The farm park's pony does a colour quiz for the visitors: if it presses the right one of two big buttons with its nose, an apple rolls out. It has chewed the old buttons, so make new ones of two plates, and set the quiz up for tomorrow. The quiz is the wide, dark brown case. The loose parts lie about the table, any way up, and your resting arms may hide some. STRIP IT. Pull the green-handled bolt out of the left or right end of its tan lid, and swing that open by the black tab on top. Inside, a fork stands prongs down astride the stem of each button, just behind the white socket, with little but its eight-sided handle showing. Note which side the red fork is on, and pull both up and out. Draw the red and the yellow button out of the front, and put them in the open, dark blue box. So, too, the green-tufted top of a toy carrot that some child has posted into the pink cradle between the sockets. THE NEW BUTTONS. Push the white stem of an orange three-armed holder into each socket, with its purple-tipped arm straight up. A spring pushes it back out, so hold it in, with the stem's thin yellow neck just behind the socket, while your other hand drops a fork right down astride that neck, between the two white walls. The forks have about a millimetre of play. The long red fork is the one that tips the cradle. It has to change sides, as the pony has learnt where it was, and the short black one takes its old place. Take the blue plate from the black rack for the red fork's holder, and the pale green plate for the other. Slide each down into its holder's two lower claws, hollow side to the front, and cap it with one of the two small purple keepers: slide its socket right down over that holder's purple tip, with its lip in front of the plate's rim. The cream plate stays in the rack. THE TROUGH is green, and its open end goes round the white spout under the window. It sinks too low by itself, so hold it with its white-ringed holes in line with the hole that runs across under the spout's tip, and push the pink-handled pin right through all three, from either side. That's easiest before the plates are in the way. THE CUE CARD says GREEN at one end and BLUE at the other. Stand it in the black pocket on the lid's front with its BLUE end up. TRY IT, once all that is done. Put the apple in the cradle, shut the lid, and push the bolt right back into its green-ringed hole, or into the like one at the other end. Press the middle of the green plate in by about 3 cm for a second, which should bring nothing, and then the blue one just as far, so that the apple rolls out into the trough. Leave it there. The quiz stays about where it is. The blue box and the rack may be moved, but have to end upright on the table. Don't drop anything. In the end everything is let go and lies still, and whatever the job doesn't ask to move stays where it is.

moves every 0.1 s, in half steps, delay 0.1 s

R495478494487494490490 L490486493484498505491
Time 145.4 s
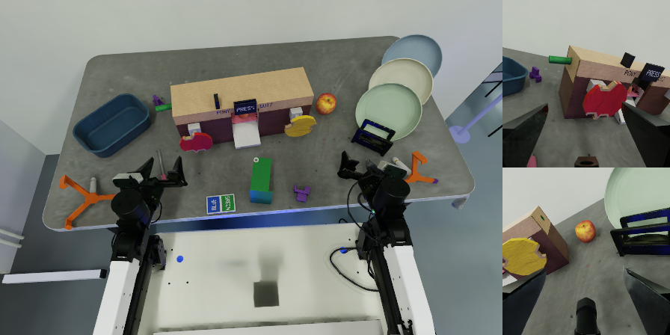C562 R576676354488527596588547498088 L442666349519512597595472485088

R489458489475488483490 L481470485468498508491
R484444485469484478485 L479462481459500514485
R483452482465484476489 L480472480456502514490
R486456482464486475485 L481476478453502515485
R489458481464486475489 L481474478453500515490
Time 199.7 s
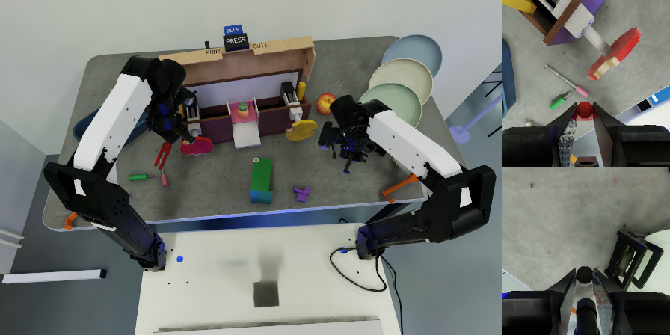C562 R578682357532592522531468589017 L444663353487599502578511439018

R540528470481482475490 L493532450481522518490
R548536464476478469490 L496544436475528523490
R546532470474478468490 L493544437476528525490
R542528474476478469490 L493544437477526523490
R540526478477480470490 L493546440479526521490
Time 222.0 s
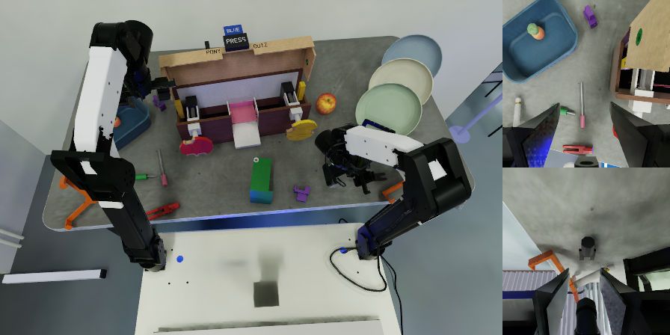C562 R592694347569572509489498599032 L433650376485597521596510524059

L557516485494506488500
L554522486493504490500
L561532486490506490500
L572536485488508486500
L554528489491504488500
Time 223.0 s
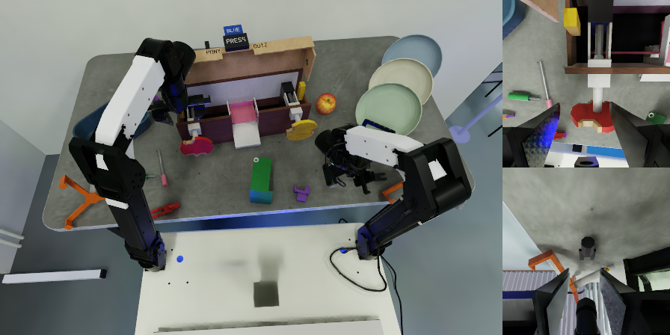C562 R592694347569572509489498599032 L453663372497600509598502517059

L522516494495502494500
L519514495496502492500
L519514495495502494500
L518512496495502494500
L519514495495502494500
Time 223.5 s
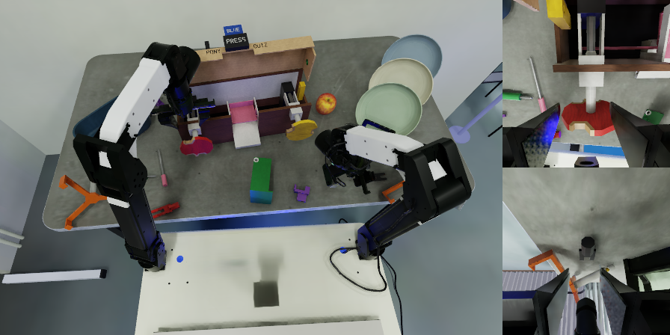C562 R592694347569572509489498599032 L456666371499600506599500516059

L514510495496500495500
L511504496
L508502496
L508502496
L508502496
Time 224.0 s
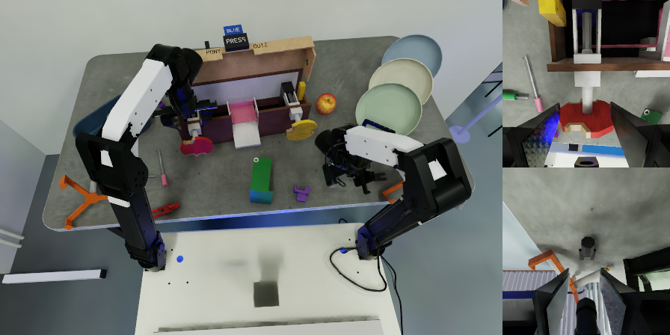C562 R592694347569572509489498599032 L457667371499600506599500516059

L508502496
L505500496
hold
hold
hold
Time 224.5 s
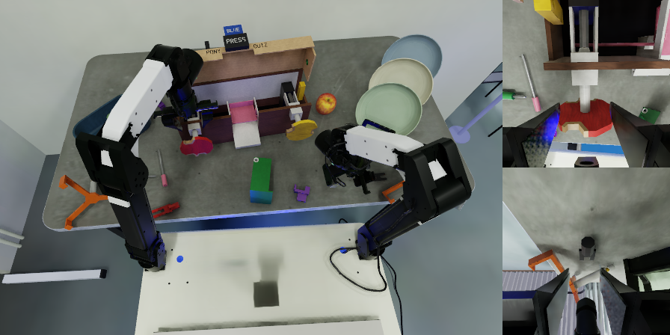C562 R592694347569572509489498599032 L458667371501600505599498516059

hold
L500520500500500500495
L502536501500500500495
L501538506501500498495
L502518507504500498495
L501512506504500498495
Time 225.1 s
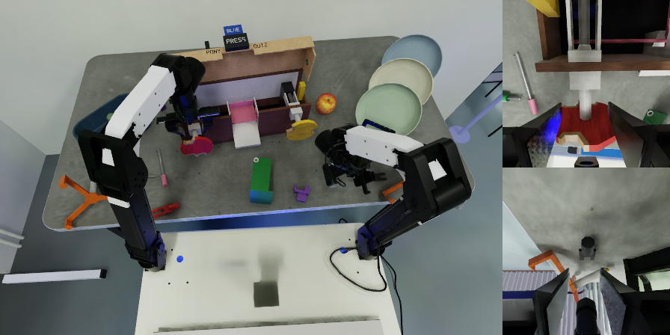C562 R592694347569572509489498599032 L458674370501600503599499516053

L498514506503500500495
L499516504503500500495
L498514506503500500495
L498512506503500500495
L498510506503500500495
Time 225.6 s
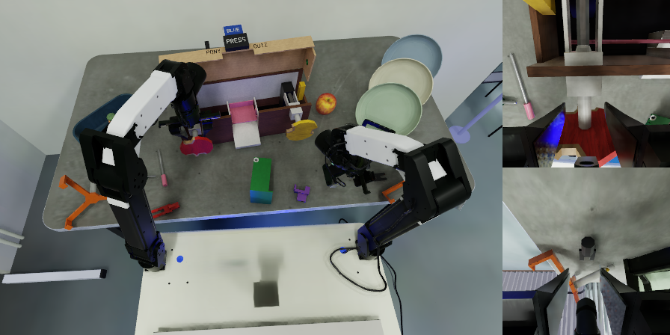C562 R592694347569572509489498599032 L458678370501600504599498516044

L499512504503500500495
L498508503503500500495
L498502503503500500495
L499496504
L498496503503500500495
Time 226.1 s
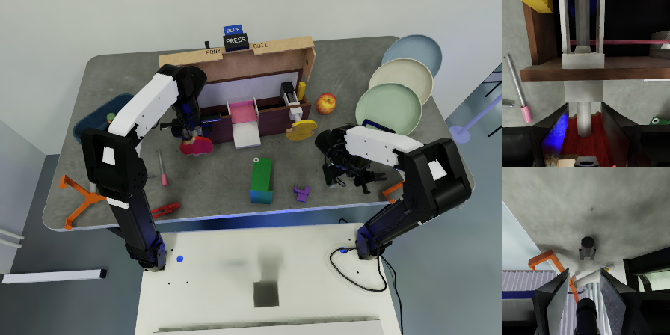C562 R592694347569572509489498599032 L458680371501600504599498516037

L498496503502500501495
L498496503500500500495
L499498502500500500495
L497500500500500500495
L498502499500500500495
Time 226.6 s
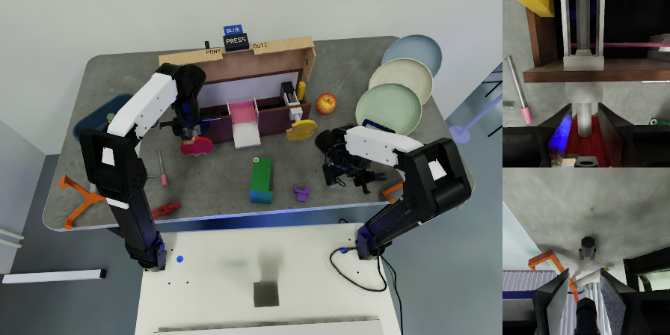C562 R592694347569572509489498599032 L458679371502600505599498517029

L498502499499500502495
L500500500500500500495
L500500500500500500495
L502500501500500500495
L500500500500500500495
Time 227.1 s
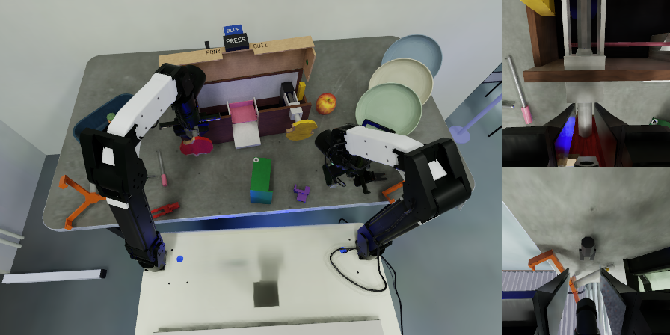C562 R592694347569572509489498599032 L458680371501600505599498517020

L500500500500500500495
L500500500500500500495
L500500500500500500495
L500500500500500500495
L500500500500500500495
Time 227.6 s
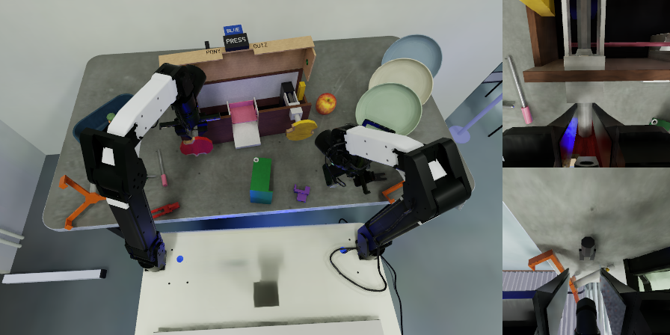C562 R592694347569572509489498599032 L458680371501600505599498517016

L500500500500500500495
L500500500500500500508
hold
hold
hold
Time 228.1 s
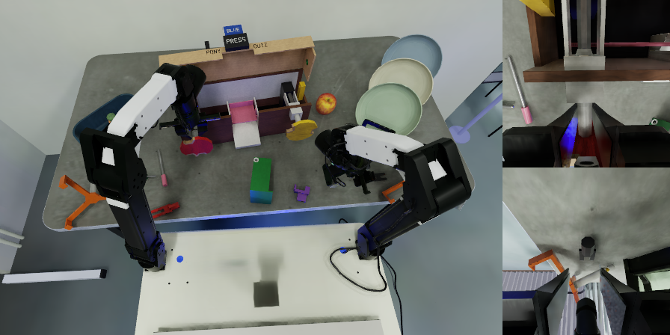C562 R592694347569572509489498599032 L458680371501600505599498517016

L501500496
L503500490
L503500482
L504500478
L505500476
L504500485
L504500485
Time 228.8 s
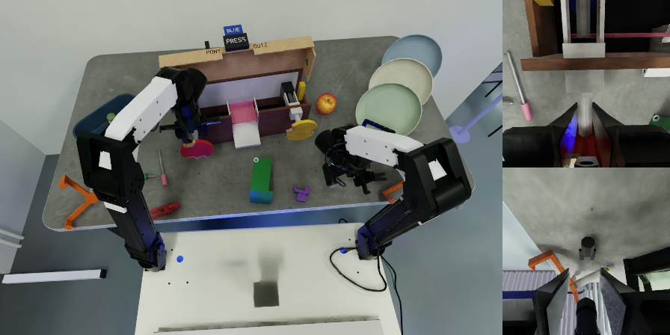C562 R592694347569572509489498599032 L458680368501600505599498516016

L505500484
L505500481
L503500482
L503498482
L504498488
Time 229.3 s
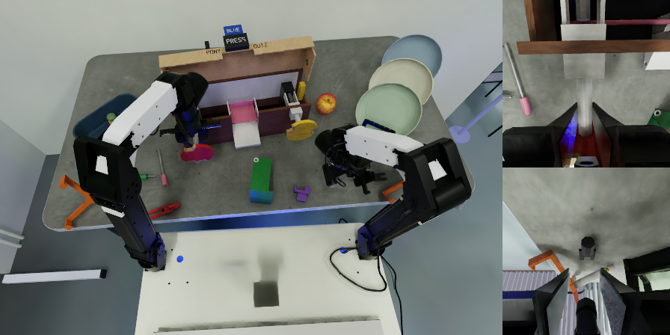C562 R592694347569572509489498599032 L459680364501600505599498516016

L504498488
L504500485
L503498482
L505498484
L504498485
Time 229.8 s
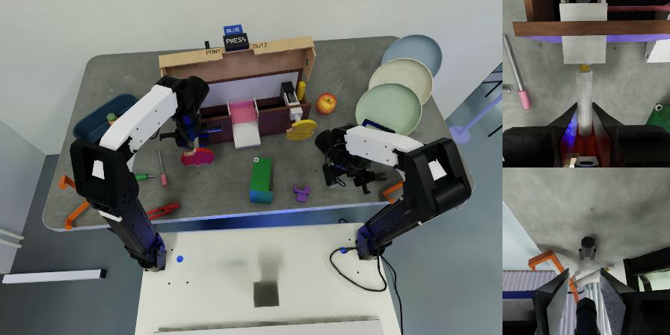C562 R592694347569572509489498599032 L460680361501600504599498516016

L503498490
L503498490
L504498488
L504498485
L504498485
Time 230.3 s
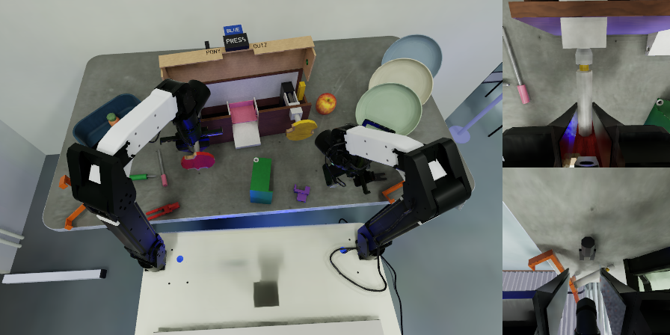C562 R592694347569572509489498599032 L460680358501600504599498516016

L504498485
L503498490
L501498496
hold
hold
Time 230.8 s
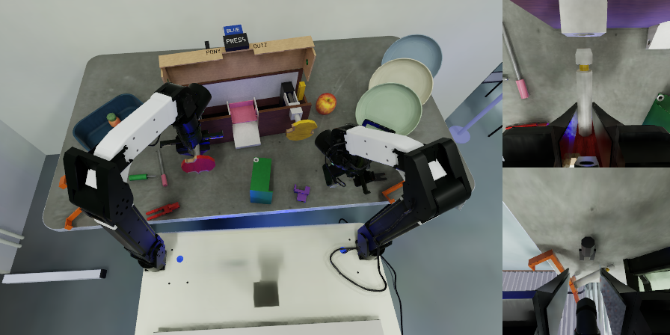C562 R592694347569572509489498599032 L461680356501600504599498516016

hold
hold
hold
hold
L480460513505496496490
L462420526510492493490
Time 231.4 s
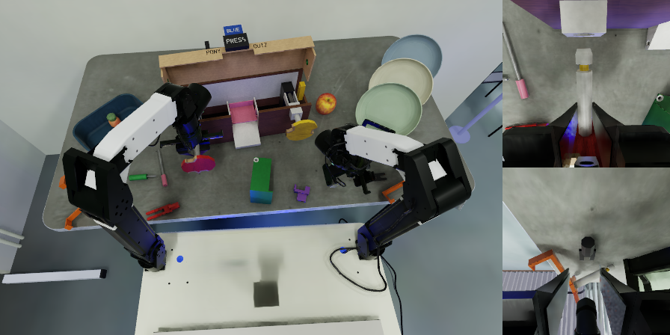C562 R592694347569572509489498599032 L460678356502600505598497517016

L446398534513488490490
L443404532510488487490
L436420537507488485490
L430430545506488482490
L435454546505488484490
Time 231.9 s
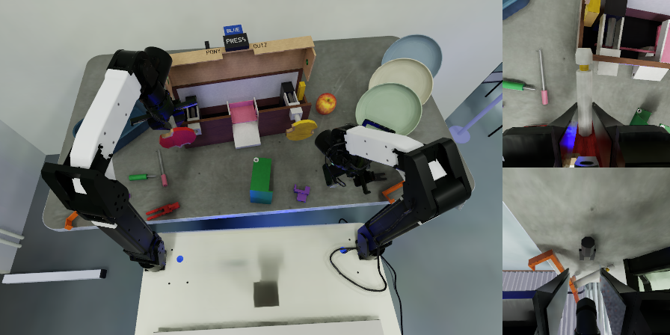C562 R592694347569572509489498599032 L444655368510598518594485530016

L444470543505490484490
L452480544503492482490
L473488529503496487490
L473496529503496487490
L462498539503494482490
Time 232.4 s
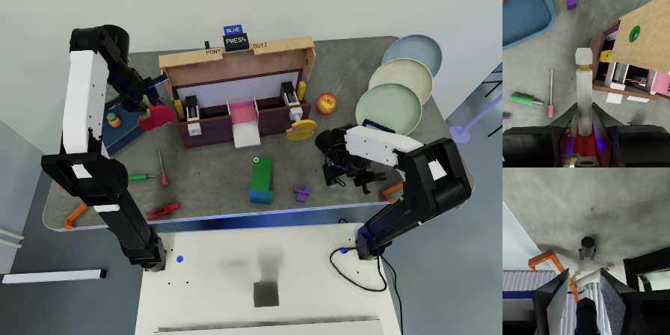C562 R592694347569572509489498599032 L434650377517596522589475537016

L445502551505490481490
L467504533503494487490
L473506532504496485490
L466510542505492481490
L447518553507488478490
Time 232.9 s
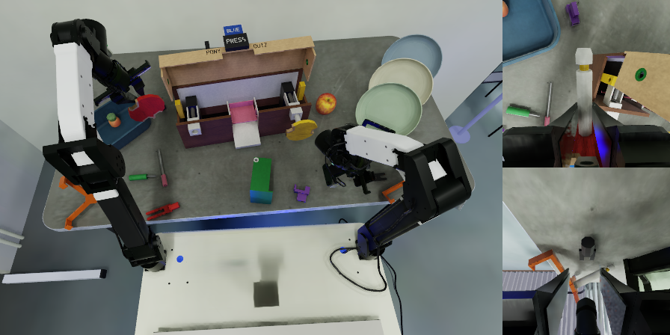C562 R592694347569572509489498599032 L423651387525593528582464545016

L469514534504494485490
L473512535505496484490
L466518542506494479490
L449530547505490474490
L467524530503494482490
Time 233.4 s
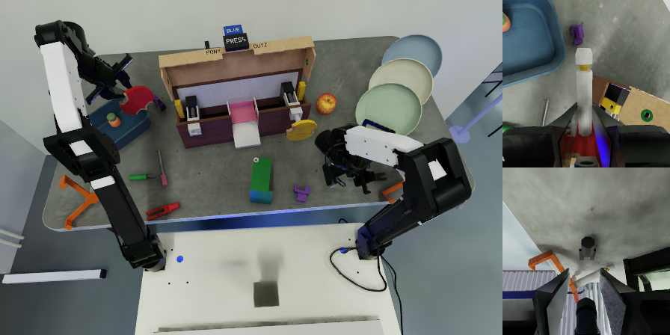C562 R592694347569572509489498599032 L411656396534588533572453552016

L473524525505494481490
L470528533507494478490
L453542542508488473490
L449552534506488472490
L457552530507488470490
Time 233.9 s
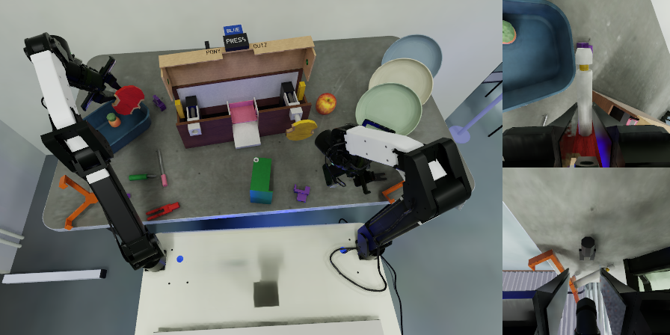C562 R592694347569572509489498599032 L401664402543582538559443556016

L461552528507490470490
L477534520506494479490
L481540515506496482490
L484550518507496480490
L475562519507494480490
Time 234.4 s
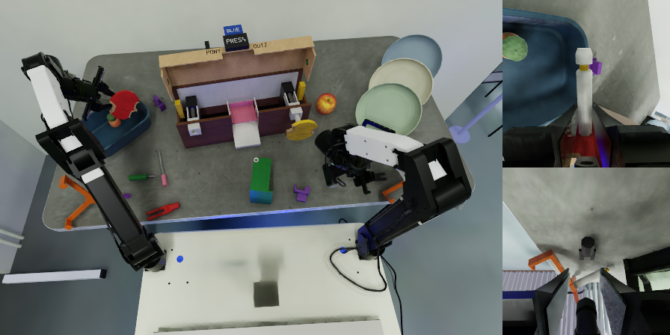C562 R592694347569572509489498599032 L394675406552574543546433558016

L482564514507496485490
L493556510504498491490
L503544510505500494490
L503522510506502495490
L504516508506502495490
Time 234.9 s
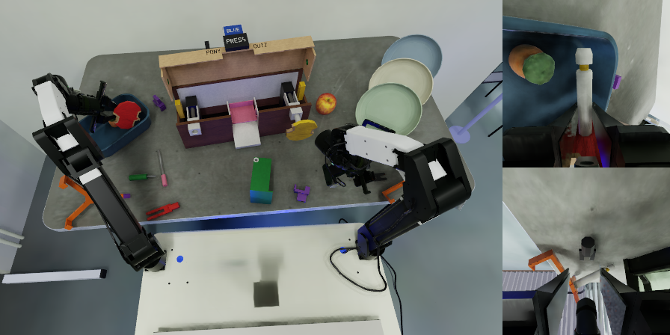C562 R592694347569572509489498599032 L391688407554571545541431560016

L505518506506502495490
L504522505
L504514505
L504512505
L505514504
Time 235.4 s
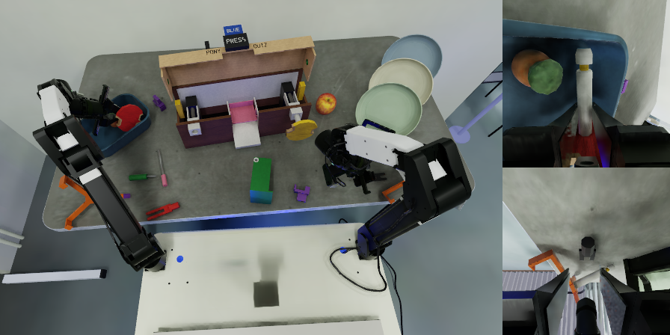C562 R592694347569572509489498599032 L391692407554571546541430559016

L504512505
L504512505
L505510504
L506506502
L506504502502502494519
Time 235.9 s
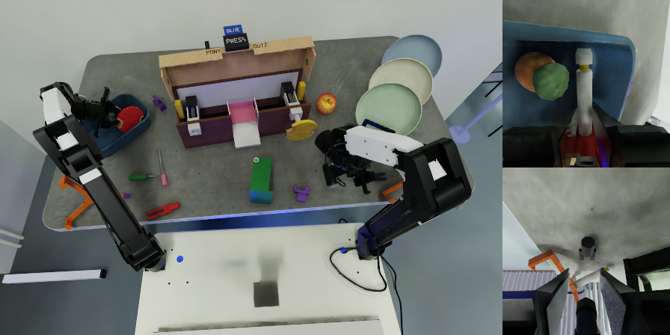C562 R592694347569572509489498599032 L391695407554571546541430559016

L505502504504502495519
L505500504504502495514
L503502502
L503504500
hold
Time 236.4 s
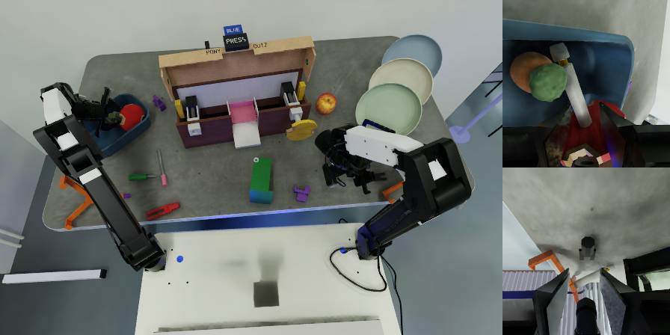C562 R592694347569572509489498599032 L392694408556569547540429557033

hold
hold
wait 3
L476466482
L451430462500498500500
L456396462506494499500
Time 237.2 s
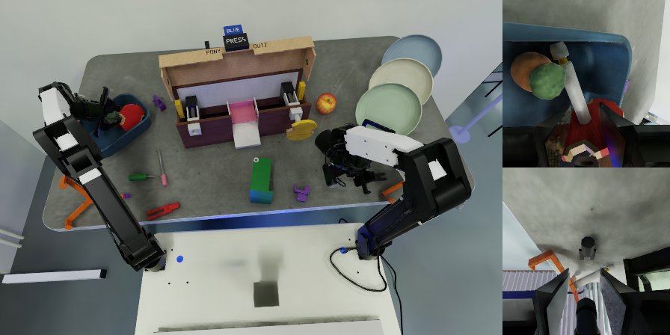C562 R592694347569572509489498599032 L388689406556568547541428557033

L475384471510492497500
L519378479509496494507
L545374481509498492507
L564384476506500489507
L577394476504500488500
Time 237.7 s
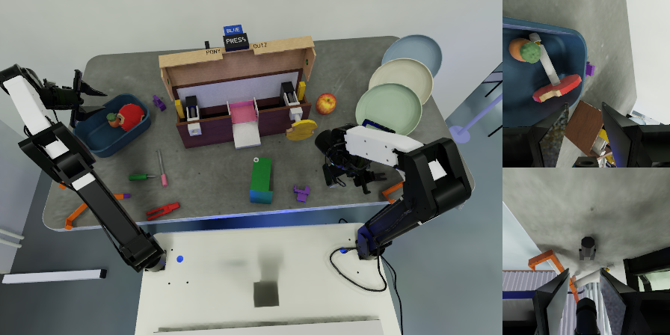C562 R592694347569572509489498599032 L389662400556563554535423553040

L591406474503502487500
L595412475503502487500
L601420474504504488505
L601424474506506489505
L590438478508506493506
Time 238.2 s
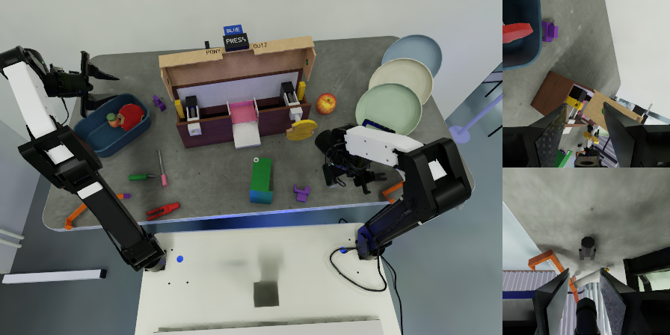C562 R592694347569572509489498599032 L412643394563556553530419549046

L578452484506506495500
L571460486505506496500
L547472491
L550474490504504498500
L560476488504506498500
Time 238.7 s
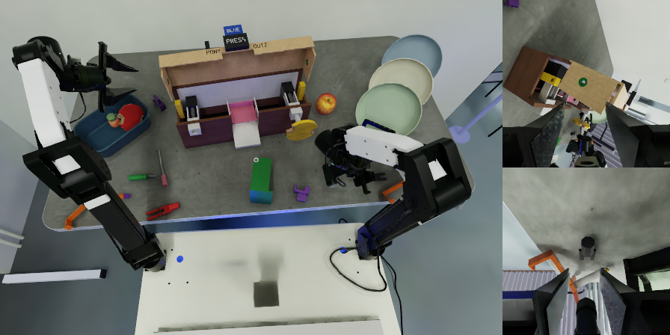C562 R592694347569572509489498599032 L426636391568552552530416545049

L577472486506508499500
L551476489504504501500
L550484493503504502507
L559490492502506504507
L576488490502510507500
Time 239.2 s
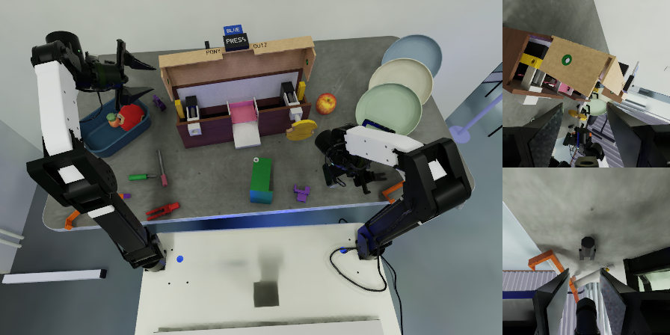C562 R592694347569572509489498599032 L442633388572551547533415542055

L550488493504504505500
L548494496502502507500
L557498498500504510500
L575498497500508510500
L548496496501502508500
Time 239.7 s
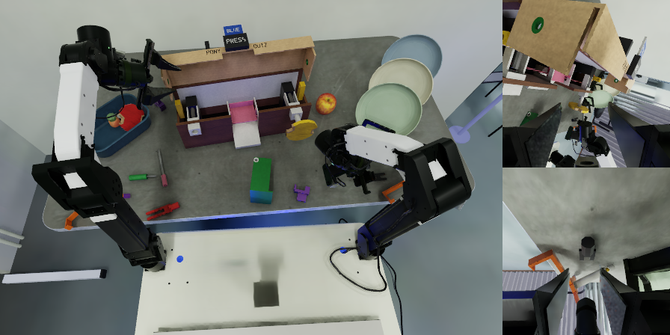C562 R592694347569572509489498599032 L458633386573555541540417539055

L546498500503500510505
L556502500501502511505
L574504499500506513500
L547502501501502508500
L545504504503500510500
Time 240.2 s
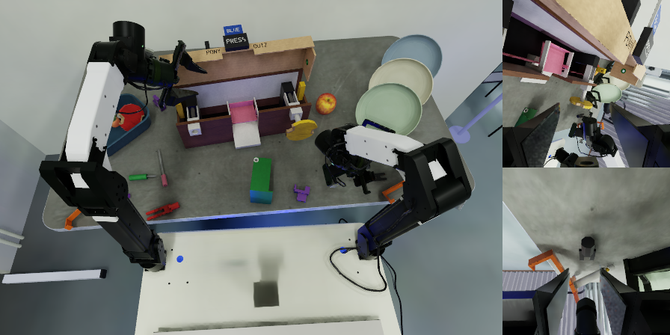C562 R592694347569572509489498599032 L472634385572560536548420537060

L556506505504500511500
L573510503503504512500
L548504504503500510500
L543504503504500508500
L553508503506502509500
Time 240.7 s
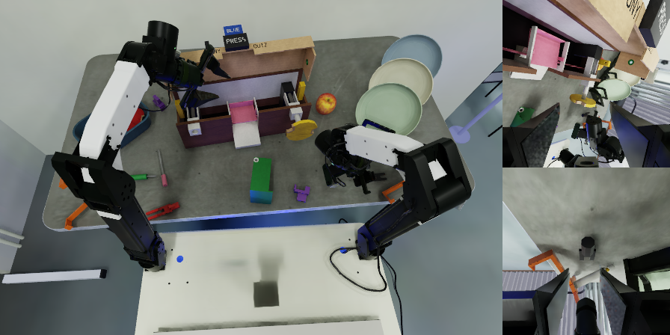C562 R592694347569572509489498599032 L485638385568565534555424535060

L572512502504504511500
L548506504504502508500
L542510504505502506500
L550516503507504508500
L568522499506508509500
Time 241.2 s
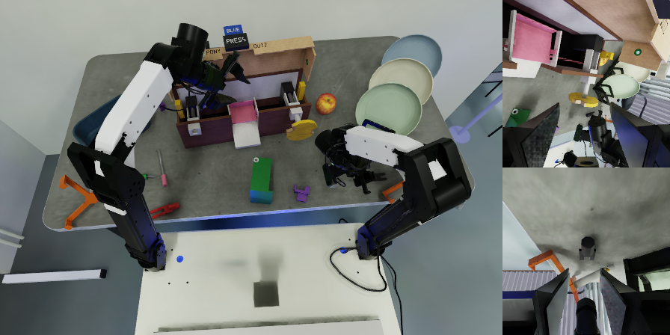C562 R592694347569572509489498599032 L499643384566569529562428530060

L546512502505504506500
L541516506505504504500
L547526508505506504500
L562536505505510504500
L542522504505506504500
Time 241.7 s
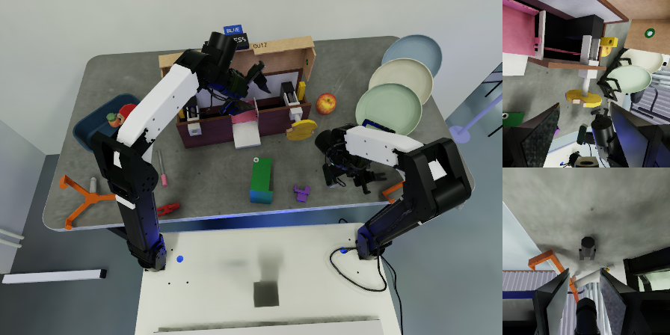C562 R592694347569572509489498599032 L513651382566572523567430525060

L538520509509506502500
L543530513510508500500
L553542510507510500500
L538532506504508501500
L530524507507506498500
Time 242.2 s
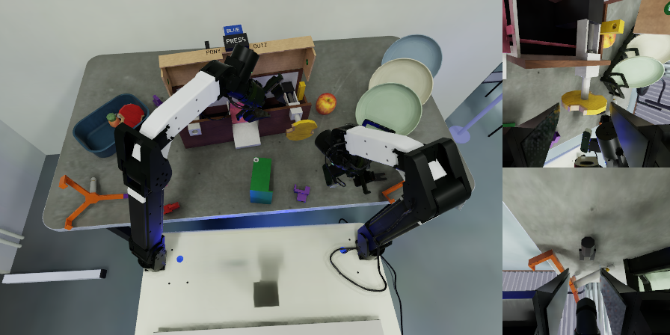C562 R592694347569572509489498599032 L523661383567572519570431519060

L526518509508504496500
L527520508507504498500
L524518505504504498500
L519512505505504496500
L516508505505502496500
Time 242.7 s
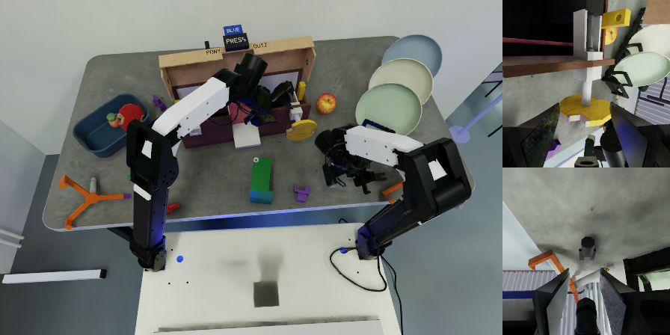C562 R592694347569572509489498599032 L527666384569571518569429515060

L515506504
L515506504504502498500
L514506505
L514508505503502500500
L509500504
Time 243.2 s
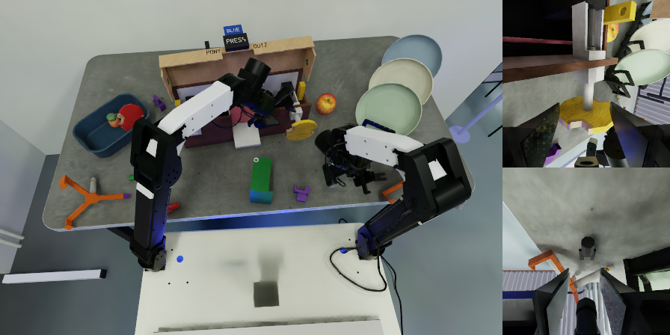C562 R592694347569572509489498599032 L530670384569570517569429513060

L506492505
L504490505
L504490505
L504492505
L502492504
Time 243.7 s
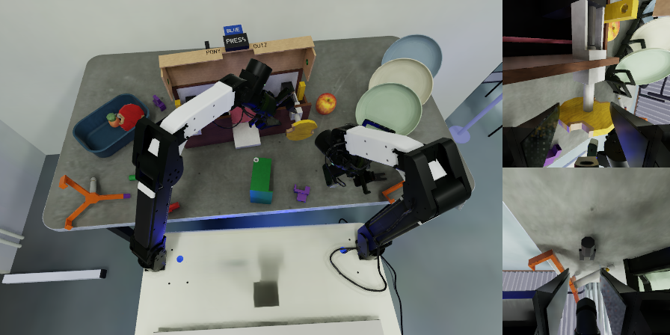C562 R592694347569572509489498599032 L530670384570570517569429513060

L502494504
L502496501
hold
hold
hold
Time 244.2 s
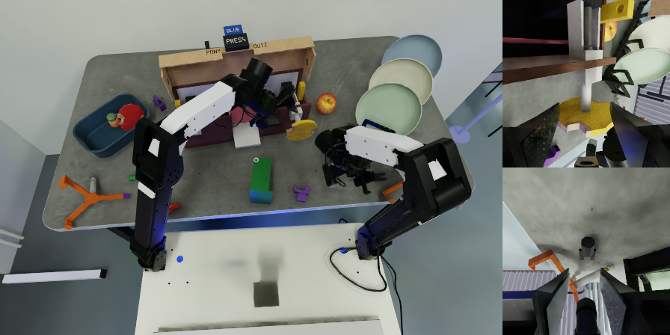C562 R592694347569572509489498599032 L531669384570570517569428512060

hold
L514510505503500500495
L524522508503500500495
L530528507501500498495
L518522503497500500495
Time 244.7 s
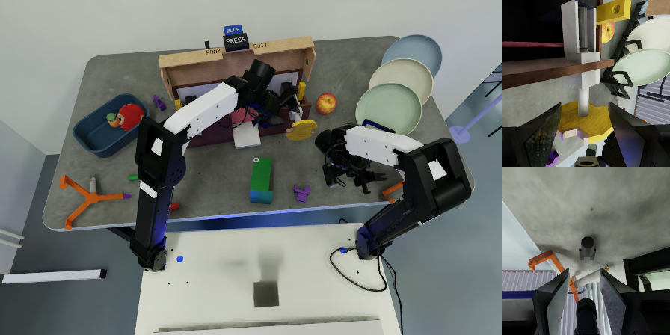C562 R592694347569572509489498599032 L534672385570569518568428510055

L514516505500498500495
L514516505500498500495
L515520504497498500495
L512520504496500502495
L510516503497500500495
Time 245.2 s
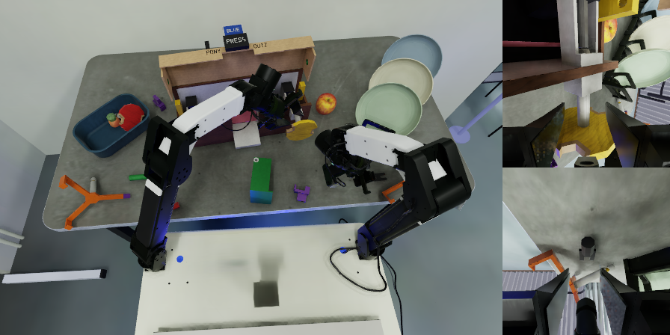C562 R592694347569572509489498599032 L538674386570569518568428510047

L509518502497498500495
L512518501497498500495
L509516502499498502495
L503512500499500502495
L502506501
